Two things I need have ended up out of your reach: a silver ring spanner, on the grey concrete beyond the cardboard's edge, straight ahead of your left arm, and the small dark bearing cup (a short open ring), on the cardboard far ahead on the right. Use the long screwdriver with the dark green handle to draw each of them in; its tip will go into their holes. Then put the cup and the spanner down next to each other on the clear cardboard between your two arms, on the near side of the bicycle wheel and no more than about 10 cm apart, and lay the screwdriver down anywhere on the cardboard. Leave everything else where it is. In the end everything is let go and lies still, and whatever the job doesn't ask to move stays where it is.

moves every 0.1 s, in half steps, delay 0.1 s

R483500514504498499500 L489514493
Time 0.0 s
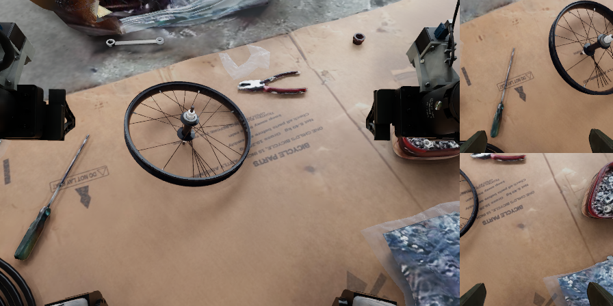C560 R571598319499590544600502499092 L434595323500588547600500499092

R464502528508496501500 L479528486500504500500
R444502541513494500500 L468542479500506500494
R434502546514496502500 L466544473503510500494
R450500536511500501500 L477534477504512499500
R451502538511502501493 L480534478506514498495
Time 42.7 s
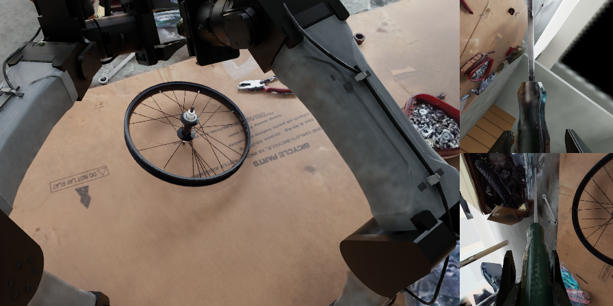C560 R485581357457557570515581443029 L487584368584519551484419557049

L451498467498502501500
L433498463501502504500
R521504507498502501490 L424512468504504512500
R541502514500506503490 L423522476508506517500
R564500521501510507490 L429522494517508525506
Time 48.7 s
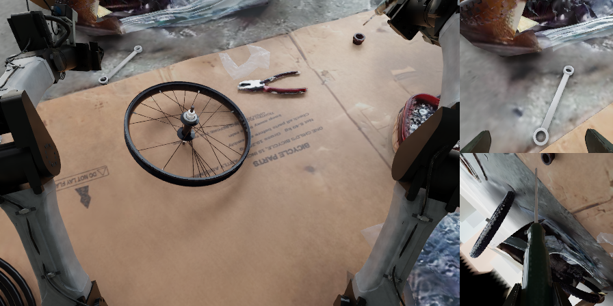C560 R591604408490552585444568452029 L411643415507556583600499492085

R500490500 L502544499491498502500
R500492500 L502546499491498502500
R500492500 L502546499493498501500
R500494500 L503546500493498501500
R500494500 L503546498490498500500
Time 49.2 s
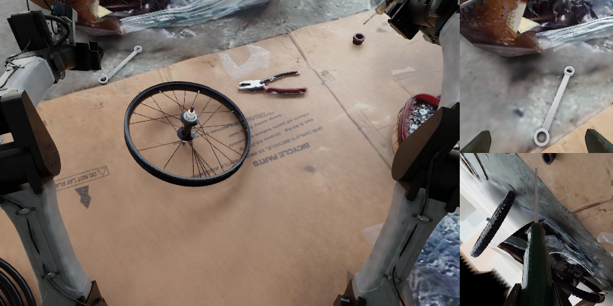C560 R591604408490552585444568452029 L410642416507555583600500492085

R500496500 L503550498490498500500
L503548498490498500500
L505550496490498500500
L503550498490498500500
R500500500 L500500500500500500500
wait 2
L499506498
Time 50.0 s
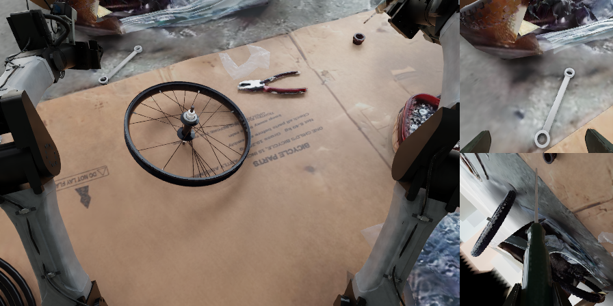C560 R591603408490551585444568452029 L410642416507555583600500492085

L499508498
L499506498
R501504502 L499506498
R501508502 L499506498
R502516503497500500490 L499506498
R502528503494500502490 L499506498
R502536506492500503490 L499506498
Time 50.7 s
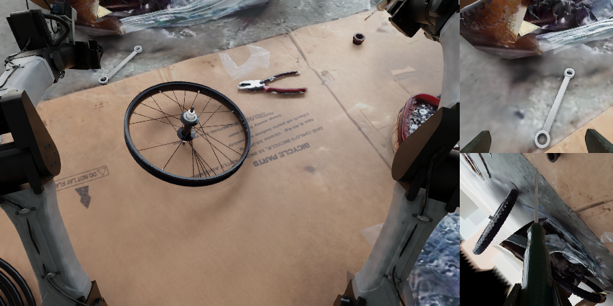C560 R591603408490550586445569454029 L410642416507555583600500492085

R503544508491500502490 L499506498
R505548509491500502490 L499506498
R505542509493500501490 L499506498
R503534508494502502490 L499506498
R503532508 L499506498
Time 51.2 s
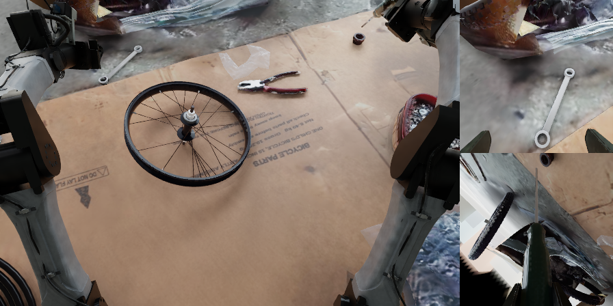C560 R592608409490552585444567451029 L410642416507555583600500492085

R503532508 L499506498
R505536506493500501490 L502506499
R504544505491500502490 L502506499
R504546505491500502490 L502506499
R502532503493500501490 L502506499
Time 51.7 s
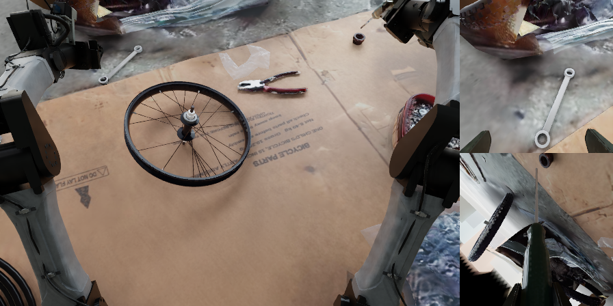C560 R592610411490552584443567452029 L410642416507555583600500492085

R501526502 L502506499
R503524500 L502506499
R503522500 L502506499
R503520500 L502506499
R503520500 L502506499
R503520500 L502506499
R503520500 L502506499
R503520500 L502506499
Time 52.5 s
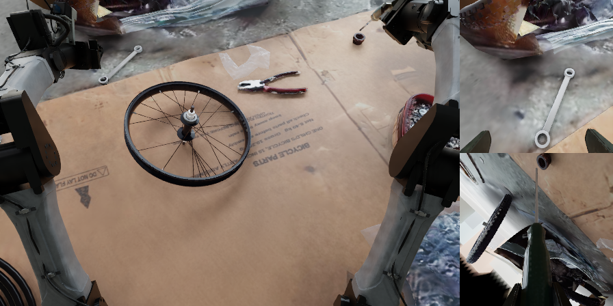C560 R592611411489553584443566451029 L410642416507555583600500492085

R503518500 L502504499
R503514500 L502504499
R500512500
R500512500
R500512500
R500512500
R502512499
R500512500
R500510500
R502510499
R500510500
R501508502
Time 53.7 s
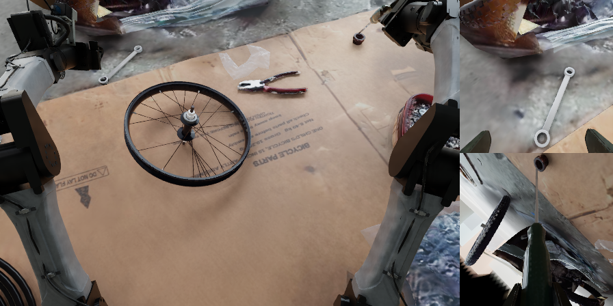C560 R592612411489554584443566450029 L410642416507555583600500492085

R501508502
R501508502
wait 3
R501502502
R503506500
R504512502499502498490
R504518505
R504518505
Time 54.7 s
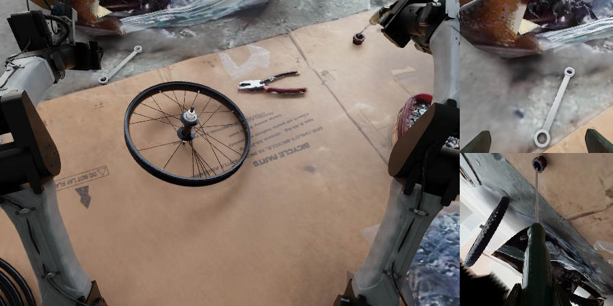C560 R592613411489554583443565450029 L410642416507555583600500492085

R504524505
R503530508496500501490
R502528506
R504526505
R504514505
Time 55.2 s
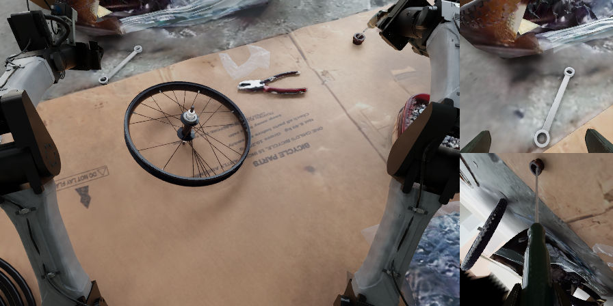C560 R593617412489555583443564449029 L410642416507555583600500492085

R502510503
R502510503
R504508502
R504508502
R504508502
R502508503
R504508502
R504508502
R504508502
R504508502
R504508502
R503508500
R503506500
R503506500
R501506502
R503506500
R503506500
R503506500
R503506500
R503504500
R503506500
R501506502
R502504499
R501504494497502500490
R501502492
R500498487496500501490
R497494480494500502490
R495490471492500503490
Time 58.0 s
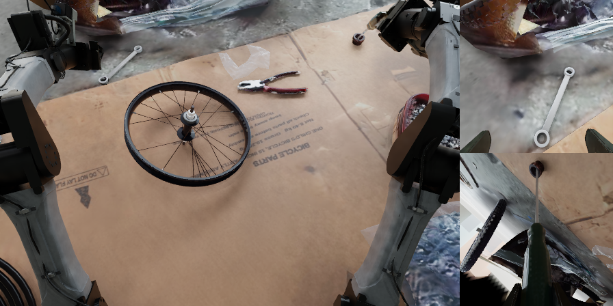C560 R593618412489556582443564449029 L410642416507555583600500492085

R495482461490500503490
R494476449486500505490
R493468442486500505490
R490468442488500507490
R486468440488500507490
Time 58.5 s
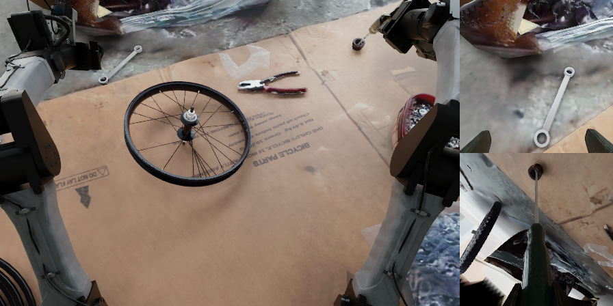C560 R593615406488561578443561444029 L410642416507555583600500492085

R484470437488498507490
R484472437488498507490 L501508504
R482472438488498507490 L501516507497502500500
R481472436488498507490 L504530512
R480472435489496506490 L505540519497504500500
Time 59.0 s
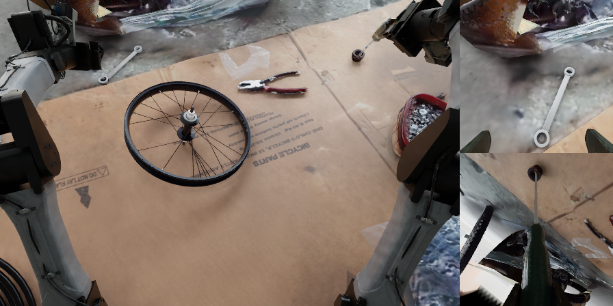C560 R592612397486567573442554439029 L411644416507556582600499492085

R480472435489496506490 L507544525497506502494
R480472435489496506490 L506540531500506503494
R480472435491496507490 L507536532500506503493
R480474435492496506490 L507540532498508501495
R480474435492496506490 L509542531498508501493
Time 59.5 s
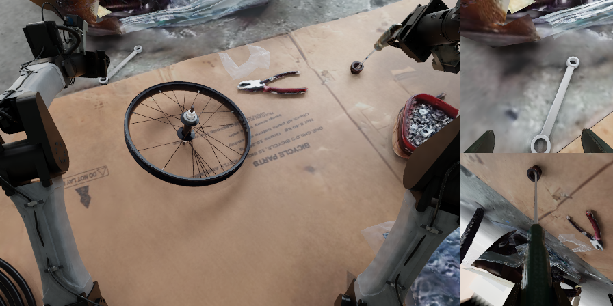C560 R590609387483571568442548434029 L412655420509559580599499489076

R478472433491496505490 L509544531498508501495
R477472434491496505490 L511540527498508501495
R477474434492496503490 L511536527500508500500
R477474434494496505490 L510530525500508500500
R478474433494498505490 L508526524503508500500
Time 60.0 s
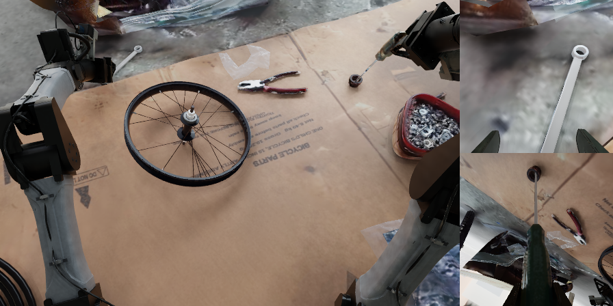C560 R588606377480576562442543430029 L413666424510562578599500487069

R478474433494498505490 L508522519503506500500
R478474439495496504490 L509518515503506500500
R481476449 L508508514504506499500
R483478455498496501490 L507504512504504499500
R482478458 L505502514504504499500
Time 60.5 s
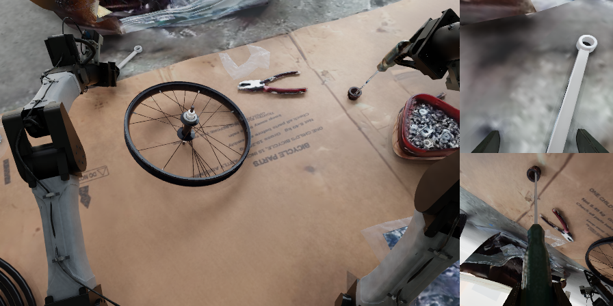C560 R586605369479578559442538428029 L414671425511563577599500486069

R481478459500498503490 L505500514504504499500
R483478462500498503490 L507502512504504499500
R483478462 L506504511
R483480462500498503490 L506508511
R483478462 L506510511
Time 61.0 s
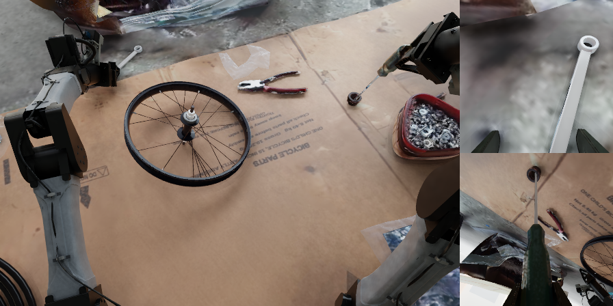C560 R586604365478579557442537427029 L413671426511562578599500486069

R484480469 L506510508
R485480474 L508510507
R484482477 L508510507
R486482478 L506510505
R486482478 L506510505
R486482478 L506510505
R486482478 L506510505
R486482478 L506510505
R486482478 L506510505
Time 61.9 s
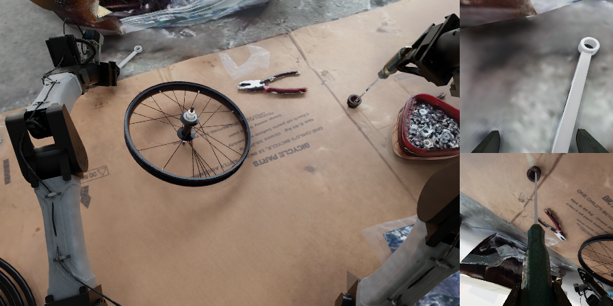C560 R585604363478579556443536427029 L413671427511562578599500486069

R489482483 L506510505
R493488491 L506510505
R496498495 L506510505
R499504498 L506510505
R499504498 L506510505
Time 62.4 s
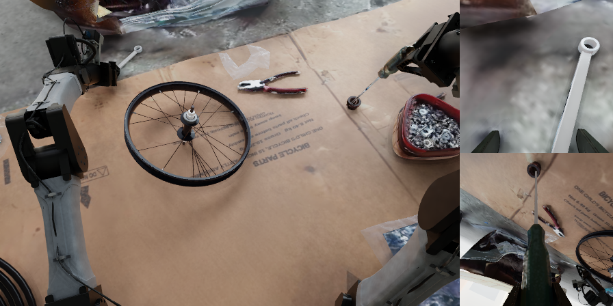C560 R584601361477579558443537427029 L413671427511562578599500486069

L506510505
L506510505
L508510504
L506510501
L506510501
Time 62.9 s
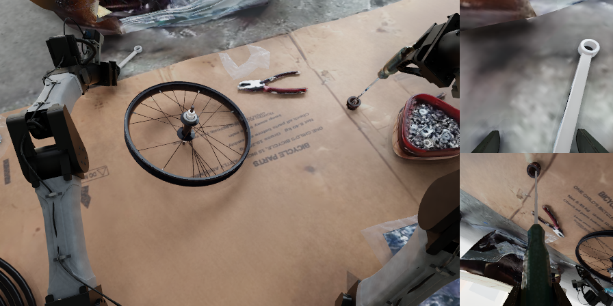C560 R584602361477579557443537427029 L413671427511561579599501485069

L506510501
L506510501
L506510501
L506510501
L507510499499502498460
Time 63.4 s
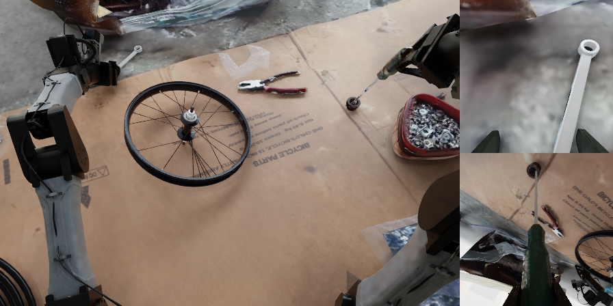C560 R584602361477579557443536427029 L414671428511561579599501485069

L506510498499502498460
L503510498499502498460
L499512496496500498470
L499514496496500498483
L498514494496500498488
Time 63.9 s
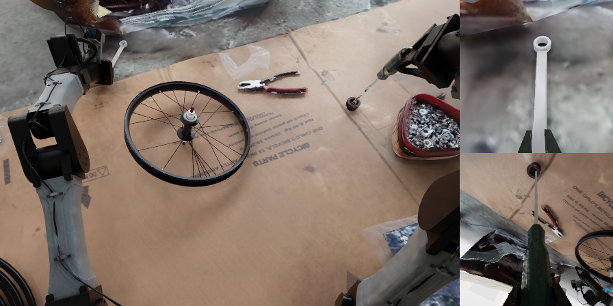C560 R584602361477579557443536427029 L414670428512559580599501484013

L498514494496500498488
L498514494495500496488
L498514494
L498514494
L498514494
L498514494
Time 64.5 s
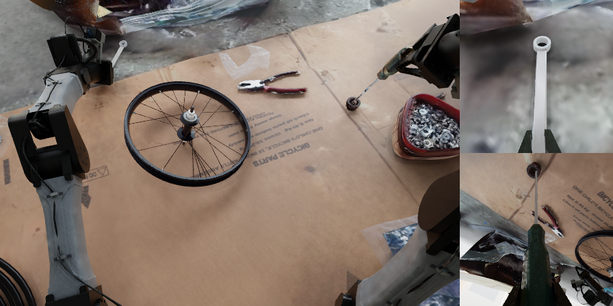C560 R584602361477579557443536427029 L415670428512560579599501484013

L498514494
L498514494
L498514494
L498514494
L498514494
L498514494
L499512496
L499512496
L498512494
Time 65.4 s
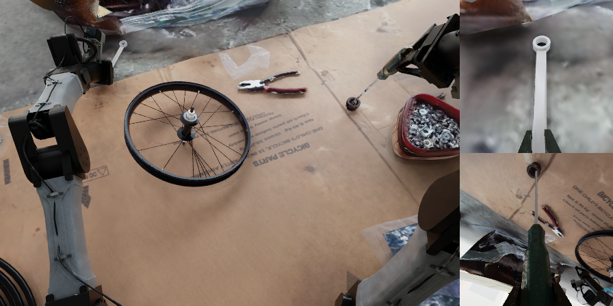C560 R584602361477579557443536427029 L415670428513560579599501484012

R500494497 L498504497500498500490
R498486494502500499490 L496494501503498500490
R494474489503500498490 L495480504506498501490
R492464483506500495490 L495464509511498501490
R485454484509496493490 L494444512515498503490
R481450485510494487490 L493424513518498504490
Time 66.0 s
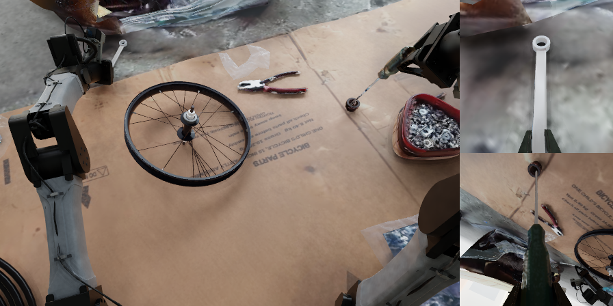C560 R583598359478578559443539427029 L415670429512558580599502484012

R469456489510490480490 L496398505515500503490
R462460497511486471490 L499372498515500503490
R452470500509482465490 L506346488512500503490
R470484501506486472490 L504348495515500503490
R474500500502488470490 L507336492515502503490
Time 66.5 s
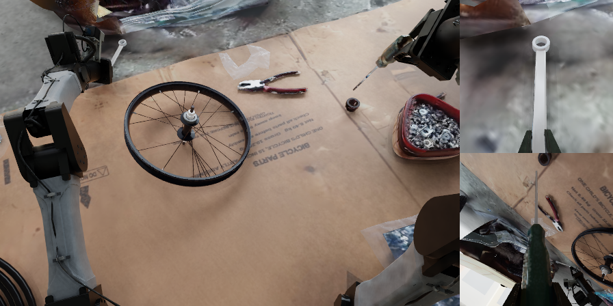C560 R574590357481575563455551426029 L415664427513560579599501484012

R481510502501488472490 L510350487512502503490
R472516499501486469490 L520356474508504501490
R470518498501484466490 L529350465507506502490
R467518493502484463490 L536344459507508502490
R482514496501490472490 L530360477512508503490
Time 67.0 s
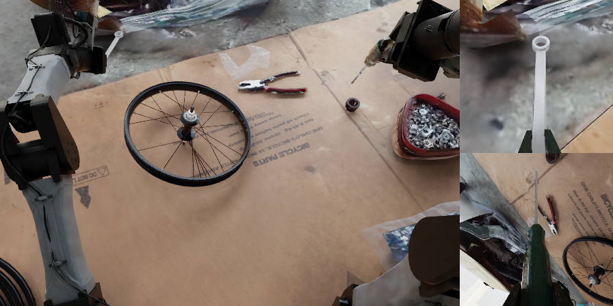C560 R567592356487576564473559424029 L418650420515564575598498482012

R496510498500496480490 L519384492516506505490
R496516498500494477490 L526396478512508503490
R484526495501488472490 L535394457507510502490
R471530492501484466490 L547372446510512503490
R482520494500490474490 L540366466518512504490
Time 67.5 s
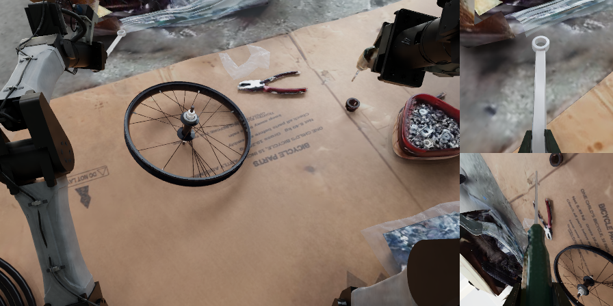C560 R563596354492576565485563424029 L422645414518567572598495480012

R498512497500496480490 L528380481519510505490
R498518497502494476490 L534400469515510503490
R486528495502488470490 L545414447511512504490
R477534490501484466490 L556402436512516503490
R487526493501490472490 L548394455518516504490
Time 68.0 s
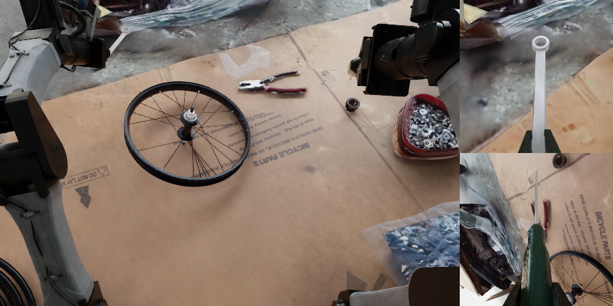C560 R559600353495575566498566425029 L429638406522568570596495474012

R491526492501490469490 L548392455521516504490
R494530492501490466490 L553408444518516504490
R489536489502486463490 L561418432515518503490
R494528492501490469490 L550420451516516505490
R497528492501490469490 L550420451518518504490
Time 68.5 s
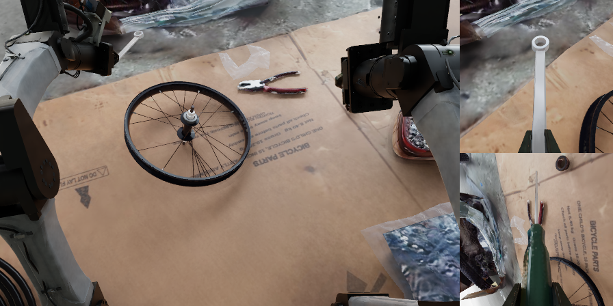C560 R555606350500574568515567427029 L439631396529567569594495466012

R498530491503490468490 L553428441518518504490
R496536488502488463490 L562432429517520502490
R498530491501490469490 L551430445517516502490
R501530492501490466490 L549432446517516502490
R501532492503490465490 L552440439517518502490
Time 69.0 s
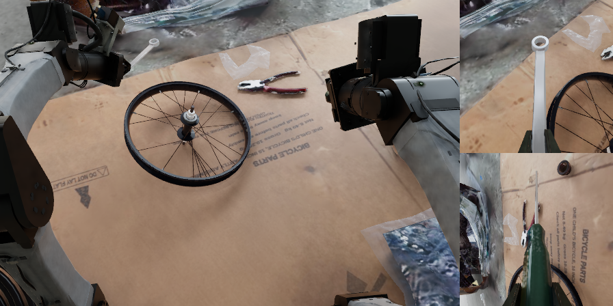C560 R553612347505571571531566432029 L448628385535567566590495457012

R499538488502488463490 L560446428517520502490
R502530493501490469490 L550444444517518502490
R504532492500490467490 L549444442518518501490
R504534492503488465490 L549448436516518501490
R501542489503488462490 L558452425516522501490
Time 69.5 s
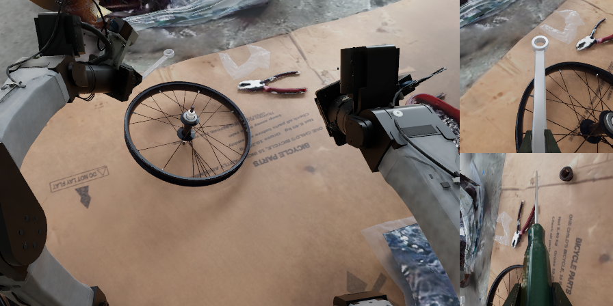C560 R551619345508567574547562438029 L457627373541567562586495449012

R504534492500492467490 L549450442516518501490
R505534491500492467490 L546454439516518501490
R507534492503490465490 L547460430513520500490
R504542489502488463490 L553462418513522500490
R505534491500490467490 L544460436514518499490
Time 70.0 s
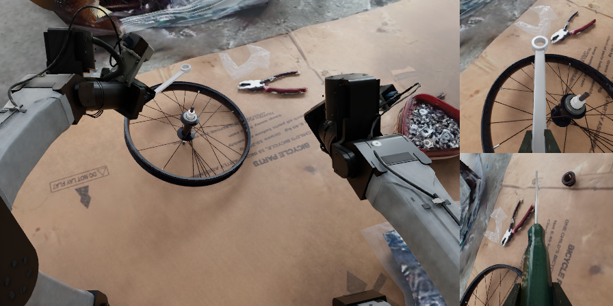C560 R551627343511563577562556445029 L467626360548566558580496439012

R508536491500490467490 L542462434514520499490
R509536493503490465490 L545470427512520499490
R510542490501488462490 L551474415510524500490
R508536491498492468490 L540470434512520499490
R511534491500490467490 L537472433514520499490
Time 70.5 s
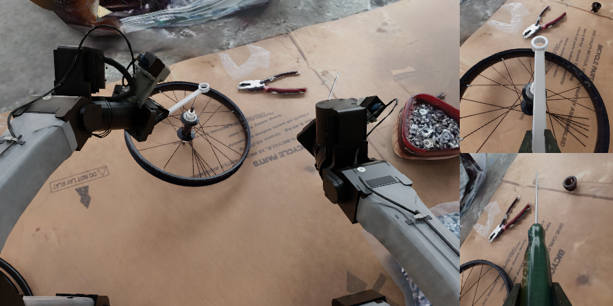C560 R551635341514559579575546453029 L475625347554566552572496431012

R512534493503488465490 L539480426512522499490
R513542490501486462490 L546482413512524499490
R511536491497490467490 L535478435513520497490
R515534493497490467490 L531486433510520497490
R516536495501490466490 L531498425510522497490
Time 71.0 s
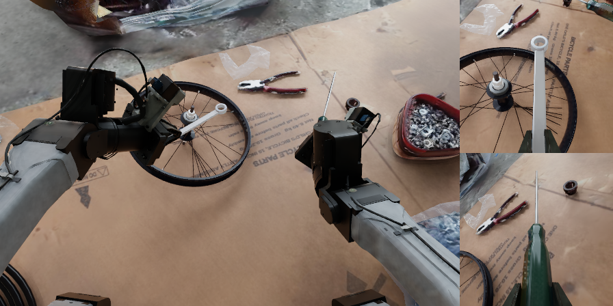C560 R553641340514553584585536462029 L482625334560565547564497423012

R521546494501488462490 L538506412509526498490
R519544492494492466490 L528494435510520497490
R522548493491492466490 L525500438510520497490
R525550496494492469490 L526512432510522497490
R526558495494492466490 L530522418510526497490
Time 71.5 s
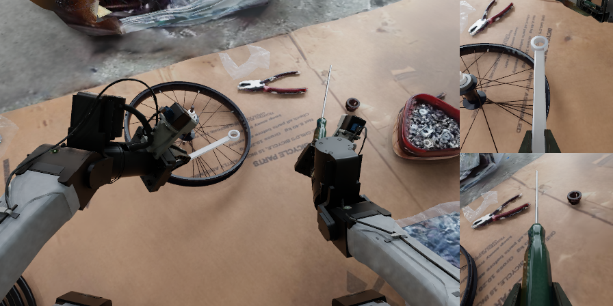C560 R556646339515544588594523473029 L488631318565566536552496415012

R517554492489492473490 L523508442512520496490
R515556491489492476490 L522512447514518495490
R515552493493492478490 L523522444514520495490
R517562492492492476490 L523538429509522495490
R516574488490494477490 L521544436509522495490
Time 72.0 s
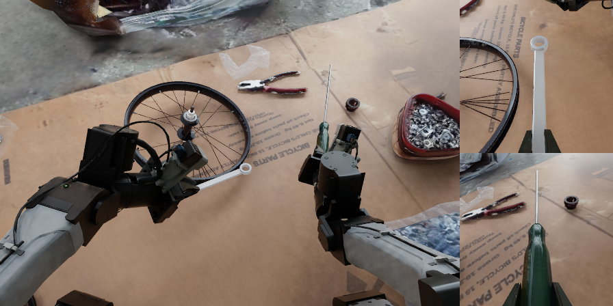C560 R558652339515541590597513478029 L491639307569566530543496410012

R513578487490494480490 L520548441511520494490
R512572486488496484490 L516538455509516495490
R509572483486498485490 L512546463509512495490
R509570485490498487490 L510552474511510494490
R509570485489500489490 L506566478506508495490
